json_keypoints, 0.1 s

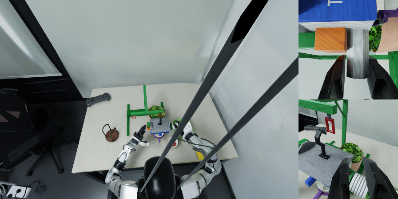R 323 -132 300, 87 45 -19, 47 -88 9, 18. L 365 52 189, 81 -59 5, 6 0 -100, 25. Camera -59 41 1023, 62 -3 -78, -6 -100 -1
{"right": {"points": [218.8, -186.2, 323.2, 314.5, -115.5, 298.4, 332.4, -148.7, 301.6]}, "left": {"points": [268.2, 122.3, 183.5, 366.2, 51.6, 167.1, 363.7, 51.7, 211.5]}}

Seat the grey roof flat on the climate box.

{"right": {"points": [219.3, -186.3, 323.1, 314.7, -115.4, 298.0, 333.0, -149.5, 301.2]}, "left": {"points": [269.6, 123.6, 184.7, 367.2, 53.1, 181.3, 365.9, 53.2, 201.2]}}
